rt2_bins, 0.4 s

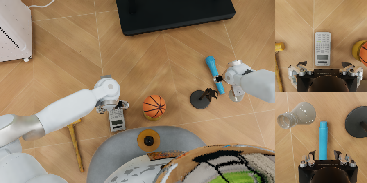R 493 -441 106, 34 -16 -93, -12 97 -21, 55. L 360 135 172, 1 0 -100, 4 -100 0, 101. Camera 75 57 1244, 33 -4 -94, -12 -99 0

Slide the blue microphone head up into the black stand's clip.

0 131 127 122 128 128 128 120 128 128 128 128 128 128 1
